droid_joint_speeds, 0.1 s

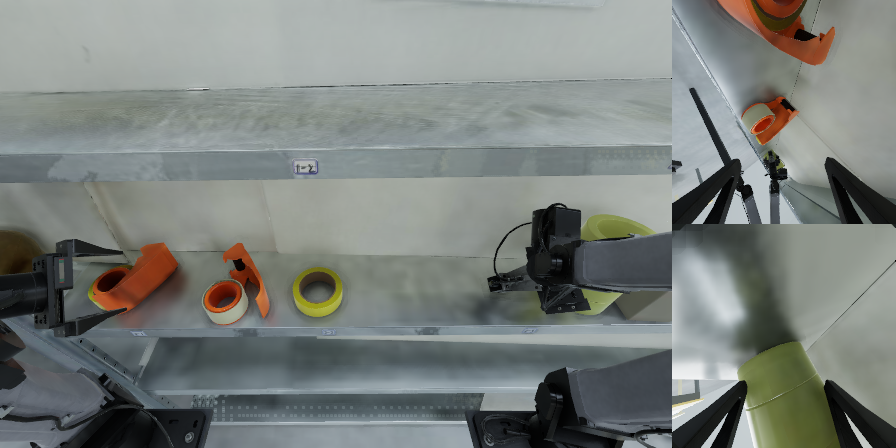R joints -12 79 26 0 34 -108, 267 -454 48, 36 -63 -69, 91 6 42, 85. L joints 59 71 48 -78 52 -21, 187 370 159, 61 -51 -61, 76 14 64, 91. Camera -90 -5 557, 72 2 -69, 1 -100 -1

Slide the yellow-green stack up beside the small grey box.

[-0.14, 0.03, 0.03, 0.05, -0.07, -0.09, 0.08, 0.00, 0.00, 0.00, 0.00, 0.00, 0.00, 0.00]
